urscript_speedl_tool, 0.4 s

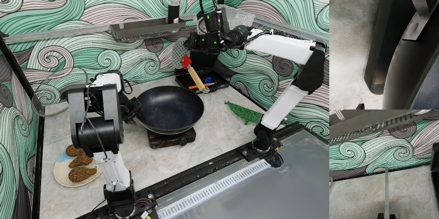R 95 296 800, -54 36 76, 83 33 44, 4. L -113 528 564, 37 90 23, 78 -44 44, 34. Camera 665, 0 64 77, 100 1 0

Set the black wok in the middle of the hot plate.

speedl(in_tool([0.000, 0.000, 0.000, 0.00, 0.00, 0.00]), a=5) # right
rq_move(255) # right
speedl(in_tool([-0.002, 0.002, -0.104, 0.01, 0.01, 0.00]), a=5) # left
rq_move(161) # left
